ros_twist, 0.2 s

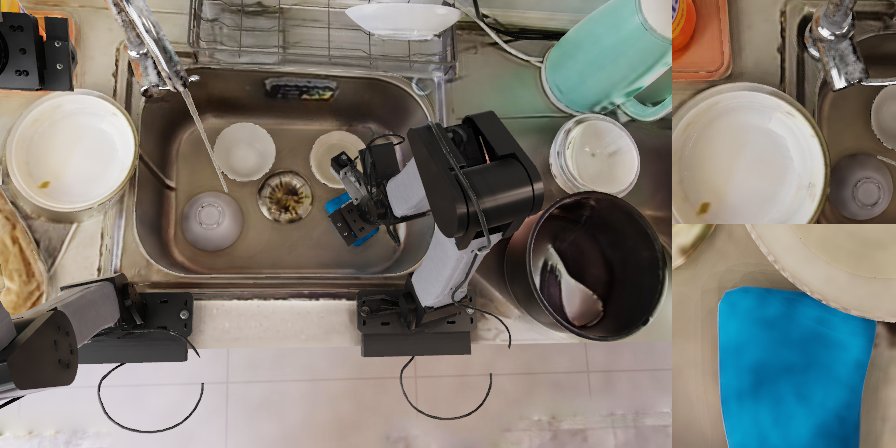R 192 -158 97, 14 13 -98, 57 -82 -2, 92. L 273 270 518, 44 0 -90, -1 -100 0, 92. Camera -5 5 1049, 18 -12 -98, -2 -99 12

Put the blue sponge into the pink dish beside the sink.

right_twist: {linear: {x: 0.006, y: 0.005, z: -0.035}, angular: {x: 0.00, y: -0.02, z: 0.06}}
right_gripper: {position: 0.092}
left_twist: {linear: {x: 0.000, y: 0.000, z: 0.000}, angular: {x: 0.00, y: 0.00, z: 0.00}}
left_gripper: {position: 0.092}
